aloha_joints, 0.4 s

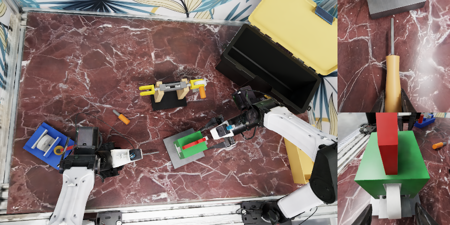R joints 18 110 64 -49 -60 -95, 251 -71 76, -32 82 -48, 94 34 -4, 59. L joints -2 78 29 -30 36 78, 202 199 25, 11 -59 -80, -99 -13 -4, 21. Camera 153 197 857, 23 -18 -96, -4 -98 17
[-0.030, 1.353, 0.500, -0.532, 0.625, 1.355, 0.23, 0.311, 1.921, 1.124, -0.855, -1.055, -1.656, 0.63]

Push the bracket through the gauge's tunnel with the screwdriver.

[-0.023, 1.367, 0.458, -0.528, 0.662, 1.371, 0.00, 0.312, 1.917, 1.117, -0.848, -1.071, -1.653, 0.64]
